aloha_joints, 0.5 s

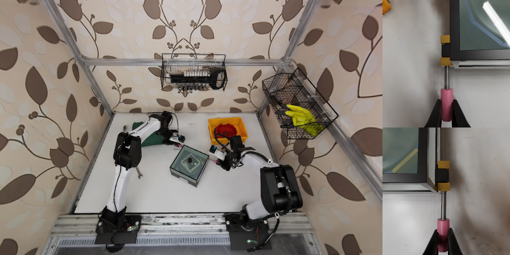R joints 7 87 45 -29 -24 -50, 294 -196 52, 25 45 -86, 88 -47 0, 13. L joints -22 138 116 -63 32 97, 418 42 53, -13 -52 -84, -88 46 -15, 13. Camera -121 -35 885, 63 -1 -78, -1 -100 0
[-0.390, 2.402, 2.027, -1.106, 0.559, 1.693, 0.14, 0.121, 1.514, 0.791, -0.502, -0.426, -0.876, 0.14]

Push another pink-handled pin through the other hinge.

[-0.390, 2.395, 2.014, -1.094, 0.559, 1.686, 0.00, 0.143, 1.533, 0.807, -0.486, -0.429, -0.858, 0.00]
